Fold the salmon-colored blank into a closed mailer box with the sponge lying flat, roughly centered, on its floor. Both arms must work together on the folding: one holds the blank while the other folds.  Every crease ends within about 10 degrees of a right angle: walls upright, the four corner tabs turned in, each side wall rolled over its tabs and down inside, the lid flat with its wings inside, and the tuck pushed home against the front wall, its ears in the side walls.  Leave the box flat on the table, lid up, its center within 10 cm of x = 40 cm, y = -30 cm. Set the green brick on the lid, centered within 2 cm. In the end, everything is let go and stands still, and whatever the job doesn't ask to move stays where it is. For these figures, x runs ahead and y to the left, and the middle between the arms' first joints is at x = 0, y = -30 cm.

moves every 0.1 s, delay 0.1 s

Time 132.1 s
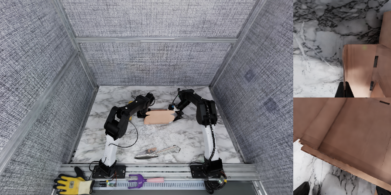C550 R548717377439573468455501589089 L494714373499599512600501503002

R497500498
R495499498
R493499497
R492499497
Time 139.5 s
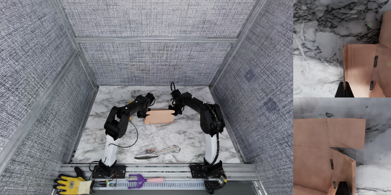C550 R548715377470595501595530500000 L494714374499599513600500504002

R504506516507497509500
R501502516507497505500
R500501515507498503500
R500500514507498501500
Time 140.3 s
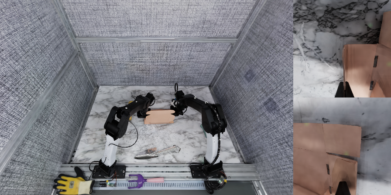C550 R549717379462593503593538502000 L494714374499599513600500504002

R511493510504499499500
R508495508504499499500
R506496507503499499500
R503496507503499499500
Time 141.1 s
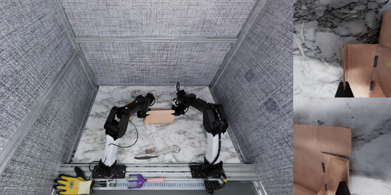C550 R551716379462593504593538503000 L494714374499599513600500504002

R502496507503500500500
R500496506
R500498504
R500499503
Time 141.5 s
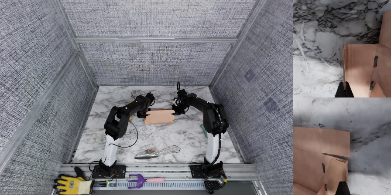C550 R552715381462592505593538504000 L494714374499599513600500504002

R500499503
R500499502
hold
hold
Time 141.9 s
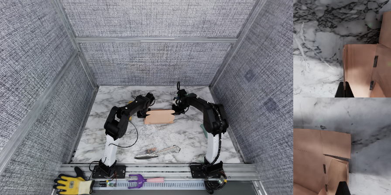C550 R552715381462592506592538504000 L494714374499599513600500504002

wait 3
R502503500
R503505500
R503507500
R503509499
R503511497
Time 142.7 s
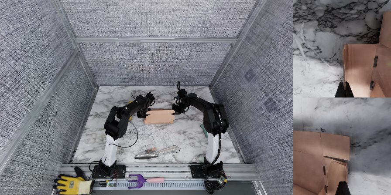C550 R552715382462592508592538504000 L494714373499599513600500504002

R502513496
R503515494
R504517493497500499500
R505517492496500499500
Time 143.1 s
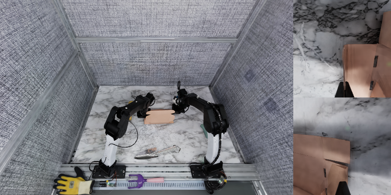C550 R552715383462592509592538505000 L494714373499599513600500504002

R506517492496500499500
R508516493496500499500
R509516492496500499500
R509515492496500499500
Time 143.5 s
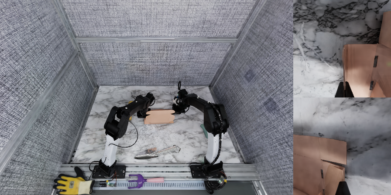C550 R553715384462592510592538505000 L494714373499599513600500504002

R509515491496499499500
R508514491496499499500
R508513491496499499500
R508513491496499499500
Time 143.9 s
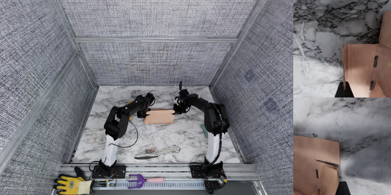C550 R555716384462592510593538505000 L494714373499599513600500504002

R509513490495500499500
R508512490495500499500
R507511489495500500500
R505509488495499500500
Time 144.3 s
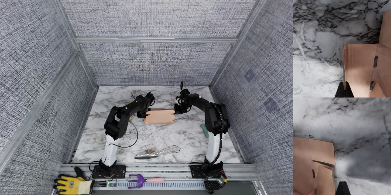C550 R557716385462592511593537505000 L494714373499599513600500504002

R503506488495499500500
R500501488495499500500
R498497488495499500500
R497494489495500500500
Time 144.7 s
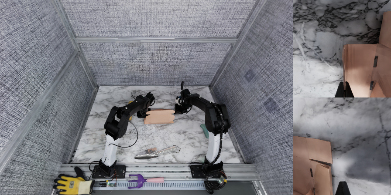C550 R558716383463592509593537505000 L494714373499599513600501504002

R496492492496500500500
R498494494
R498497494497500500500
R499501493497500500500
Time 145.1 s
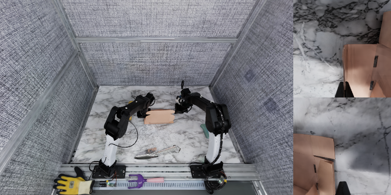C550 R558713383463592509593537505000 L494714373499599513600501504002

R499502493497500500500
R499502493497500500500
R498502494497500500500
R498502494
R498501495
